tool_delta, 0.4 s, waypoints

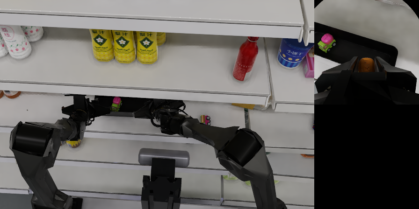R -10 1141 623, -21 74 64, 96 1 29, 26. L -220 1160 641, 12 63 77, -99 11 6, 25. Camera 1248, 0 88 48, 100 0 0

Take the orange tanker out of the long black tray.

R434535462511471491494 L500500500500500500501
